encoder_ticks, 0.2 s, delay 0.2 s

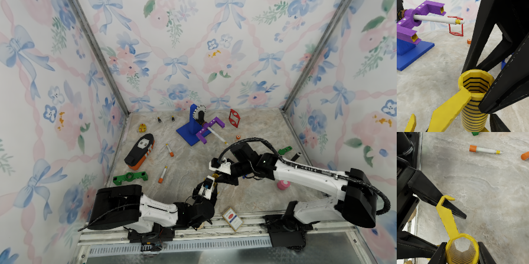R joints 50 77 51 -24 -25 -24, 172 12 156, 4 72 -70, 99 -10 -5, 29. L joints -86 76 15 35 -56 -22, 155 38 124, 85 -45 -26, -47 -88 1, 45. Camera -123 113 859, 62 -3 -78, -5 -100 1
2617,2928,2629,1771,1765,1771,29,1069,2909,2214,2443,1407,1798,45

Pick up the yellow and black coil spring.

2617,2928,2629,1771,1766,1770,0,1104,2948,2224,2509,1462,1829,46
